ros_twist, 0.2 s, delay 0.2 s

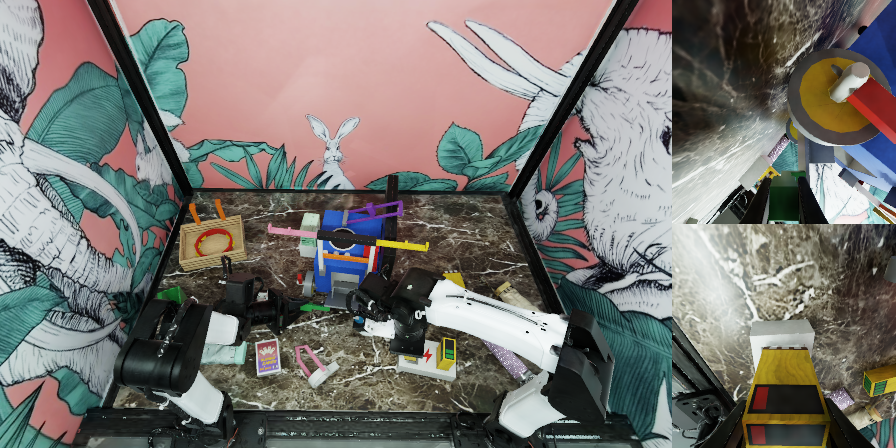R 166 -109 128, 9 -17 -98, 97 -19 12, 51. L 281 138 53, 37 -83 -43, 66 -9 74, 18. Camera -122 55 888, 63 0 -77, 0 -100 1

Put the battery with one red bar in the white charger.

right_twist: {linear: {x: 0.000, y: -0.002, z: 0.002}, angular: {x: 0.00, y: 0.00, z: 0.00}}
right_gripper: {position: 0.040}
left_twist: {linear: {x: 0.000, y: 0.000, z: 0.000}, angular: {x: 0.00, y: 0.00, z: 0.00}}
left_gripper: {position: 0.005}
